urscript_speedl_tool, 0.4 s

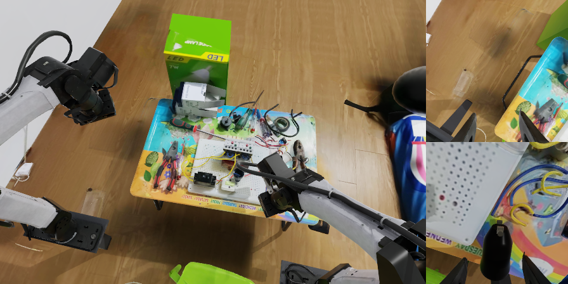R 185 779 214, 3 99 15, 94 -8 33, 57. L -318 617 422, -15 93 33, 92 1 38, 46. Camera 814, 0 88 48, 100 0 0

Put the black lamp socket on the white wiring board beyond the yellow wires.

speedl(in_tool([-0.002, -0.001, 0.026, 0.00, 0.00, 0.00]), a=5) # right
rq_move(97) # right
speedl(in_tool([0.000, 0.000, 0.000, 0.00, 0.00, 0.00]), a=5) # left
rq_move(127) # left
